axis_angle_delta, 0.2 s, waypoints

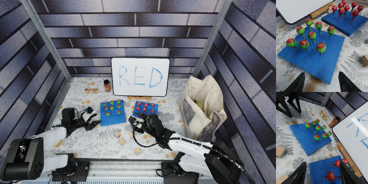R 242 -49 162, 65 68 -36, 75 -47 47, 60. L 279 198 89, 54 -68 -50, -80 -60 -4, 60. Camera -142 -76 873, 64 0 -77, 0 -100 0

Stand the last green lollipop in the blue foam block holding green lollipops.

done
